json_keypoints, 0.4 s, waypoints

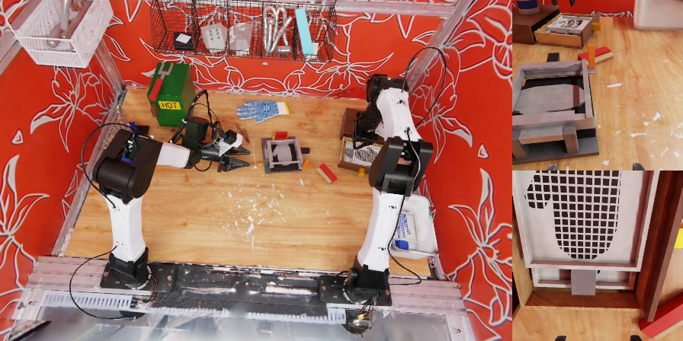R 459 -341 100, 0 2 -100, -99 16 0, 37. L 372 28 91, 4 -97 -26, -100 -4 -1, 43. Camera -118 -13 857, 50 1 -86, 6 -100 2
{"right": {"points": [458.5, -343.0, 220.1, 487.1, -345.2, 100.2, 430.7, -336.0, 100.2]}, "left": {"points": [367.0, 143.7, 122.0, 340.2, 26.6, 91.2, 403.0, 29.0, 91.5]}}

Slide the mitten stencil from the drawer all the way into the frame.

{"right": {"points": [473.2, -339.0, 211.4, 501.8, -345.3, 91.5, 445.1, -333.1, 91.3]}, "left": {"points": [366.9, 143.7, 122.0, 339.9, 26.6, 91.1, 403.4, 29.0, 91.6]}}
